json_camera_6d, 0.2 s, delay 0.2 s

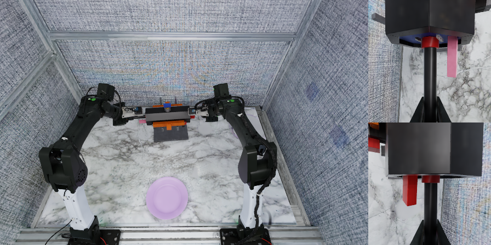R 87 -48 931, -46 7 88, -7 -100 4, 14. L -260 -25 908, 37 17 91, 9 97 -21, 14. Camera 887, 1 -65 -76
{"right": {"position": [0.087, -0.048, 0.931], "rotation": [-0.884, 0.042, -0.465, -0.068, -0.997, 0.039], "gripper": 0.014}, "left": {"position": [-0.260, -0.025, 0.908], "rotation": [0.924, -0.166, -0.345, 0.094, 0.972, -0.214], "gripper": 0.014}}

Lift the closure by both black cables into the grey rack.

{"right": {"position": [0.085, -0.054, 0.975], "rotation": [-0.878, 0.034, -0.478, -0.086, -0.992, 0.088], "gripper": 0.000}, "left": {"position": [-0.257, -0.029, 0.952], "rotation": [0.921, -0.181, -0.346, 0.088, 0.959, -0.268], "gripper": 0.000}}
